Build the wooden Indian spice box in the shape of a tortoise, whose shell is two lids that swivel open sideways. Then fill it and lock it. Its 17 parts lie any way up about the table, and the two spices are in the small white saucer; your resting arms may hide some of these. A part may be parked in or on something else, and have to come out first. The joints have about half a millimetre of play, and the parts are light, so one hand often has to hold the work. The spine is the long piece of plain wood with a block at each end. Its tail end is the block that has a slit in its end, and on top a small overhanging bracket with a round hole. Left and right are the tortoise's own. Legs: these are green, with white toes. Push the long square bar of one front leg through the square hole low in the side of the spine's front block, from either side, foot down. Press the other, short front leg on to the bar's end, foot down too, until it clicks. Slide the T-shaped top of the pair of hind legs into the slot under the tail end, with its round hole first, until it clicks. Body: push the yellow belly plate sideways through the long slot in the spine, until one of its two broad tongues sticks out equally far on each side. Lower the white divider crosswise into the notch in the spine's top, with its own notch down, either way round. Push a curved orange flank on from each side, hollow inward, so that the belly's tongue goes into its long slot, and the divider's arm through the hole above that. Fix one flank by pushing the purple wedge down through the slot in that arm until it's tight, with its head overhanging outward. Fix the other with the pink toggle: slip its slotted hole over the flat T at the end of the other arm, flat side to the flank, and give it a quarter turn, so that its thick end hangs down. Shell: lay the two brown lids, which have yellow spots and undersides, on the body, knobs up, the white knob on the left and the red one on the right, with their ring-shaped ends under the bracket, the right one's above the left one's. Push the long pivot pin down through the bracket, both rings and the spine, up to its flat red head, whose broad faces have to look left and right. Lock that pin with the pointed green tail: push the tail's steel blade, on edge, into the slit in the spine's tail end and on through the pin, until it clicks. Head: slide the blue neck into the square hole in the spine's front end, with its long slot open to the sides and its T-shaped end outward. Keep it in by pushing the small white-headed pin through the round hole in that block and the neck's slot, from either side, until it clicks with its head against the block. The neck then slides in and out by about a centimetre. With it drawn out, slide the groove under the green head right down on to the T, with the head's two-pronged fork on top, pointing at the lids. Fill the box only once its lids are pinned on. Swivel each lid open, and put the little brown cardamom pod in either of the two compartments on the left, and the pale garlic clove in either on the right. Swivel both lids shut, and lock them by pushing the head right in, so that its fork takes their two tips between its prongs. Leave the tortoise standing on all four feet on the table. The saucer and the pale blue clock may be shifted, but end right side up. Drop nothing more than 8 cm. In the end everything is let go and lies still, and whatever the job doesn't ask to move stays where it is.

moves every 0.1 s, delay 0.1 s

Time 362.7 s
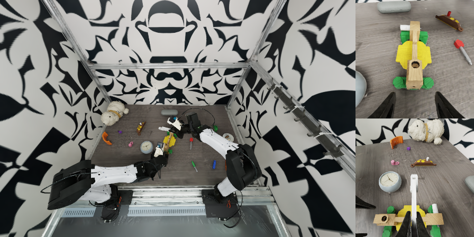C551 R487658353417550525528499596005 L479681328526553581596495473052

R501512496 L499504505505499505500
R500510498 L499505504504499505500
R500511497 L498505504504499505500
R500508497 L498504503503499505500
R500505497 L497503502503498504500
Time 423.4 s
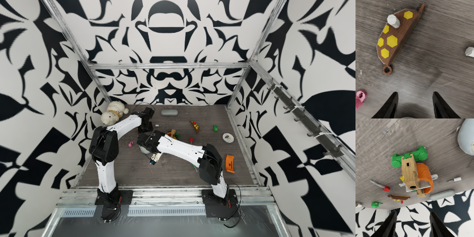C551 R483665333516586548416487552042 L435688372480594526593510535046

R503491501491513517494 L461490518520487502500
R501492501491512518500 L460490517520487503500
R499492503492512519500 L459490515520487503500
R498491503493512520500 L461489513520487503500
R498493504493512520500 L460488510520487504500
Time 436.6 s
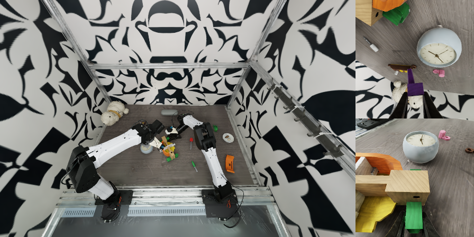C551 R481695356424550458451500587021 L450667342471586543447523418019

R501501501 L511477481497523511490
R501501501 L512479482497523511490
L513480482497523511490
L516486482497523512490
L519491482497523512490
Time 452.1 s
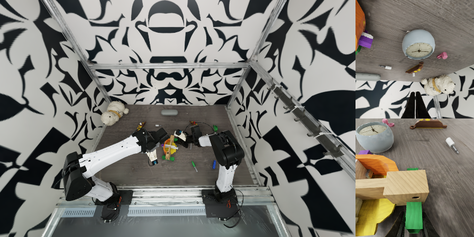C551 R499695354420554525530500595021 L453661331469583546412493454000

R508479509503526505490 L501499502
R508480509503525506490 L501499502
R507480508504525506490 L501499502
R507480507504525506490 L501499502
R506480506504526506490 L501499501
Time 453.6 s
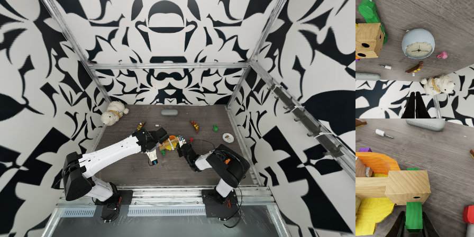C551 R507695347471553580593494537021 L453661331469583546412493454000

R499482502504527508490
R497482503504526508490
R495483504504525508490
R495490504503519508490
R496496504503513507490
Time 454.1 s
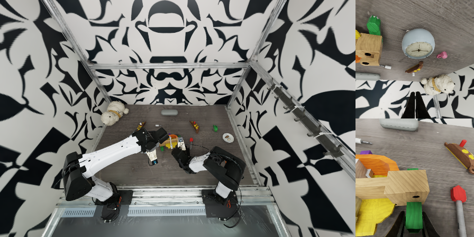C551 R507693345498551586600494506021 L453661331469583546412493454000

R496500504502508507490
R493498506502505507490
R491497506502502507490
R490499506502500506490
R488502505501499506490
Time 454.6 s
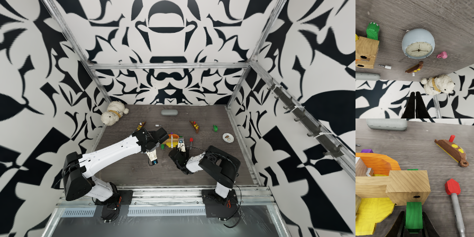C551 R509695344504549587600494499021 L453661331469583546412493454000

R488502504500498506490
R488502503499498506490
R488502502498497505490
R488502502498497505490
R488502502498497505490
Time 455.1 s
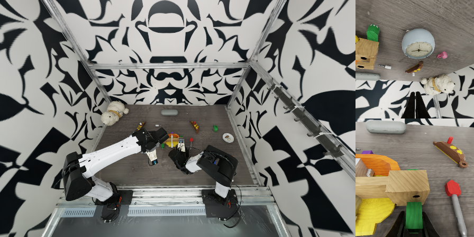C551 R509695345505547588600495497021 L453661331469583546412493454000

R488502502498497505490
R488502501498496504490
R489502501497496504490
R491502500498496504514
R492501500498497503511
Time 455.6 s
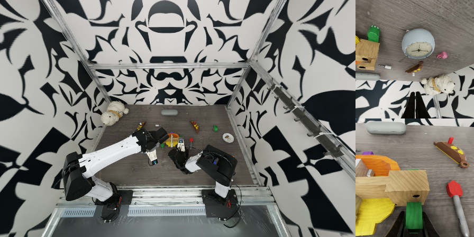C551 R508695346504547588600497497022 L453661331469583546412493454000

R493501499498497502510
R498497501
R500495502
R501495501
R501495501
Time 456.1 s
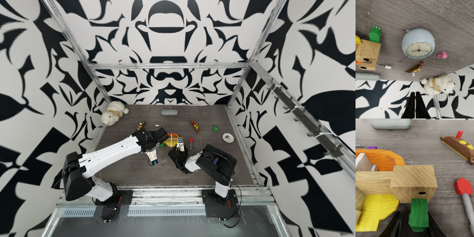C551 R506697345500550587600499500032 L453661331469583546412493454000

R501495501
R501495501
R501495501
R501495501
R501496501
R501496501
R501497501
R501497501
R501498501
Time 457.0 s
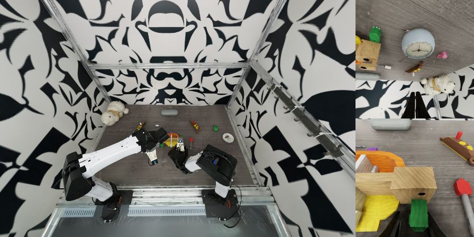C551 R506696345500550587600499500032 L453661331469583546412493454000

hold
R500493488
R500486475
R508480466498502498540
R518482462494503495540
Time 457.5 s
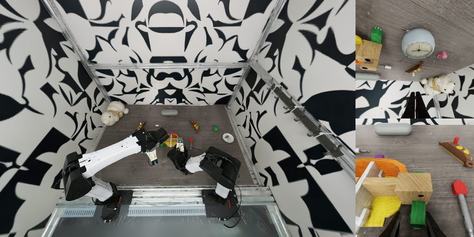C551 R503689341498547588600502501051 L453661331469583546412493454000

R527490467492505492521
R542502481488508487500 L501501500500497497526
R550509493485509483500 L502503499500494495526
R550510501484508484500 L503503499500492493517
R550509504483507486500 L505505498499489490500
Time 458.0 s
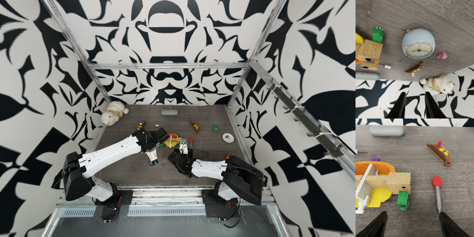C551 R515682336510554584600494492072 L453661331469583546413495451025

R547510503481505488500 L506506497499487488500
R544511502480503488500 L506507497499486487500
R543511500479502490500 L506508497498485487500
R543512498479501491500 L507508497498485487500
R544512496478500492500 L507509497498484486500
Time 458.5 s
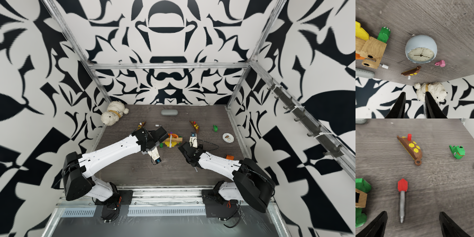C551 R532682341524564573597484483072 L454662330473586542420504440025

R543511494478500494500 L508509497498484486500
R541510492478499497500 L508509497498484486500
R540509490479499498500 L508509497498484487500
R525509489483497499500 L507508498498488490500
R523509486483496501500 L507508498498487490500
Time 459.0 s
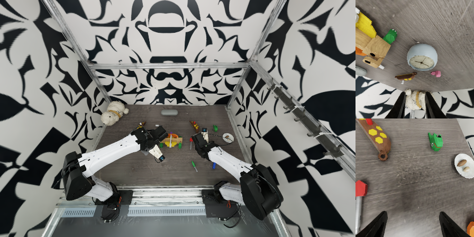C551 R554682342533576556594475478072 L456664329478590537433514427025

R526508484483497502500 L507508498497486489500
R535506483482499504500 L508508498497485488500
R524505486485498503500 L507507498497488490500
R520506483485497505500 L508507498497488490500
R522506479485497507500 L509508498497487489500
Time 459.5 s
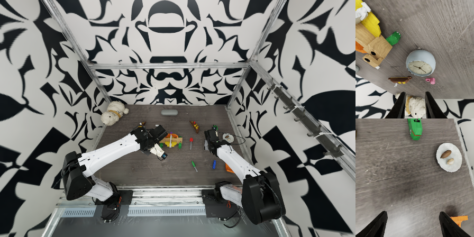C551 R566682339534583545594474478072 L457665328482592534445519419025

R530504476484499509500 L509508498497485488500
R520504480488498507500 L508507499498488491500
R514504478488496509500 L508507498497487491500
R515505473488496512500 L508507498497486490500
R524503469488498514500 L509508498496485489500
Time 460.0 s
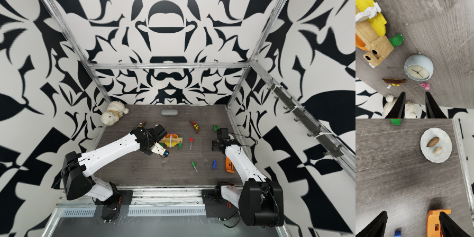C551 R579681332529590533595478476072 L459666328486594531460523411025

R513503477491497511500 L508507499497488491500
R507508476493495513500 L509507499496487490500
R507512473494495516500 L510508498496486489500
R515514468495499518500 L510508498496485489500
R509528474495498516500 L511508498495482487500
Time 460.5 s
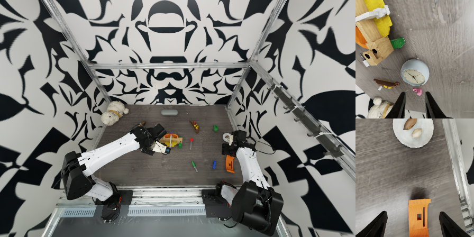C551 R593680322521594526594487469072 L461666327491596527476524406025

R499541483496495516500 L512508497494479486500
R491538491497493513500 L510508497494483489500
R489526497498494510500 L511508497494482488500
R490512501501495507500 L513508496493481487500
R490509501501496506500 L514508497492477486500
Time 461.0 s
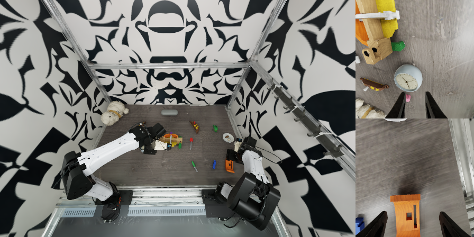C551 R595688318513596524595494471072 L463667326497597522496522403025

R489509499499497507500 L514508496491476485500
R489510497498497507500 L515507496491475485500
R490509496498498506500 L516507496490475485500
R492508495498499505500 L516507496490475486500
R495505496498500503500 L516506496489475486500
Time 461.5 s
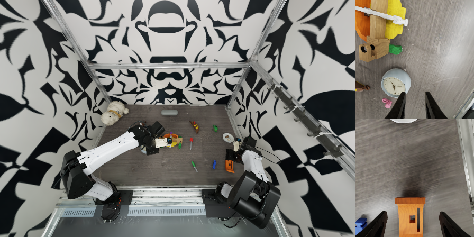C551 R593690318508596525596499474072 L466668324508599515528512405025

R498502498 L515506497489475486500
L516505497488475486500
L516505497488475486500
L516505496487475487500
L516504496487475487500
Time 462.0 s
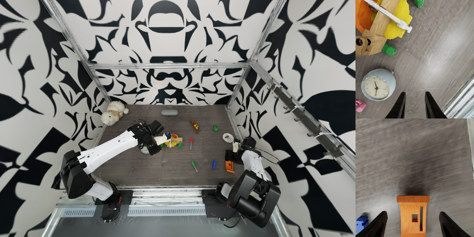C551 R592691318506597524596500474072 L470667323518598508555496417025

L515504496486475488500
R501499501 L515504497485476488500
R501499501 L515504497485476488500
R501499501 L515503497484476488500
R501499501 L515502497484476489500
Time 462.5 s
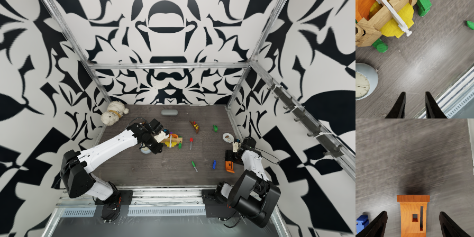C551 R592691318506597524596500474072 L473667322529596501575478438025

R502499501 L515502496483477489500
R502499501 L515502497483477489500
R502499501 L515501497483477489500
R501499501 L514501497482477490500
R501499501 L514501497481478490500
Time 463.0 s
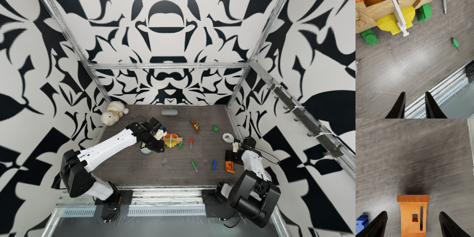C551 R592691318506597524596500474072 L477665321538592496585463462025

R501499501 L513501497481478491500
R501499501 L512501497482480492500
L511501497483482492500
L509503498487488494500
L507504498491492495500
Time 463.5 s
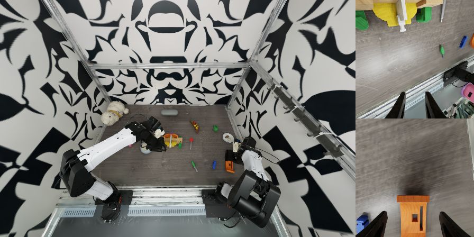C551 R592690318507597524596500474072 L480663321548587491587451493025

L505506498493496497500
L504507499495498497500
L503507499496499498500
L503507499496499498500
L502506499497500499500
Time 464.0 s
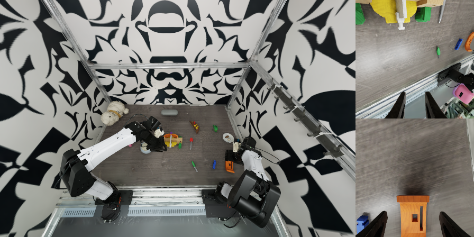C551 R592690318507597524596500473072 L481663320550586489586449498025

L502504499
L501502500
hold
hold
hold
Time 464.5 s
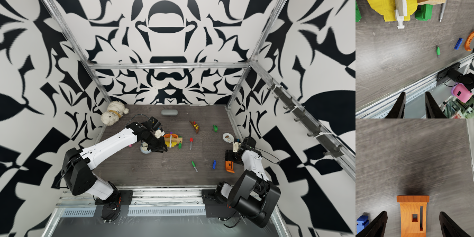C551 R592690318507597524596500473072 L481664320551585487586448499025

hold
R500504502
R499508504
R500513504
R499516503
R498514500
R497515498
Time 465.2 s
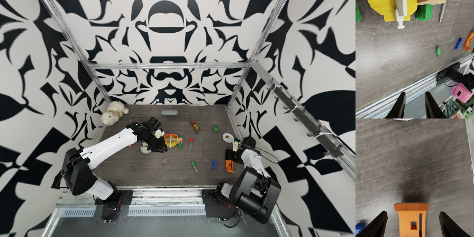C551 R594693320507597525596500473072 L481664320551585487586448499025

R497514499
R496515498
R496515498
R496515498
R496515498
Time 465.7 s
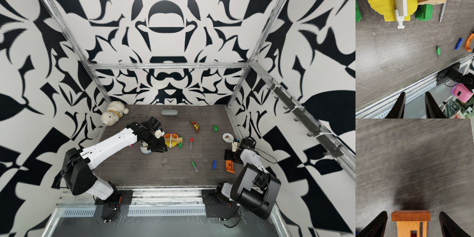C551 R594696321508596525596500473072 L481664320551585487586448499025

R496513497
R496510496
R496508496
R495507495
R494508494
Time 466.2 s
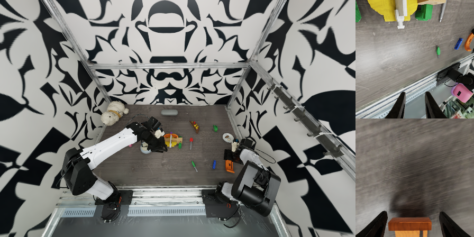C551 R594698322508596526596499473072 L481664320551585487586449499025

R495506494
R497504497
hold
hold
R500500499500499500460
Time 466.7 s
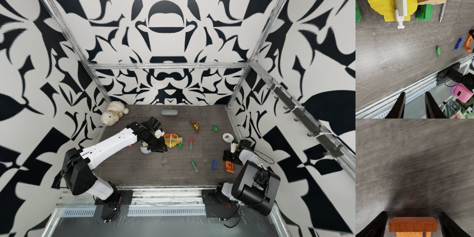C551 R593699320507597524596500473072 L481664320551585487586449499025

R500500499500499500460
R500500500500499500460
R500499500501499500460
R500499500500500500460
R501499500500500500460
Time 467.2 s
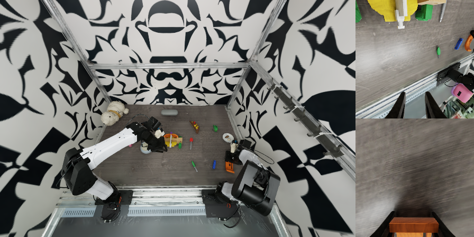C551 R593699320507597524596500473046 L481664320551585487586449498025

hold
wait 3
R500485500 L507510498500500500512
R500470500 L513519497500500499512
R491469513505500501490 L517526496500500499507
R482473526510501502490 L521526498
